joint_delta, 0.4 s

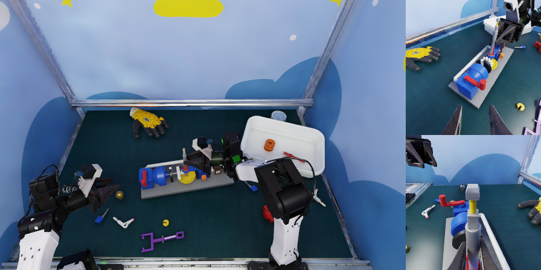R joints 22 111 57 33 -64 -19, 360 -3 144, 5 99 -16, 100 -5 -1, 14. L joints 18 42 32 -32 56 36, 233 235 198, 65 -66 -38, -71 -70 -1, 33. Camera -125 -58 883, 64 -1 -77, -1 -100 0

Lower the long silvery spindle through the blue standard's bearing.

R499503503498500503511 L500500500500500500501
